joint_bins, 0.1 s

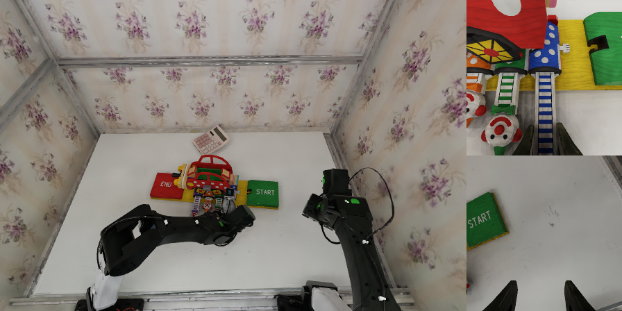R joints -7 61 55 -60 1 23, 237 -333 162, 42 -6 -91, -47 -87 -16, 50. L joints -62 119 73 -15 -35 -46, 307 -56 26, 70 -8 -71, -12 -99 -1, 22. Camera -126 -59 878, 65 -2 -76, -2 -100 1

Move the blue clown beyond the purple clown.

128 128 128 128 128 128 135 128 126 129 125 128 128 0
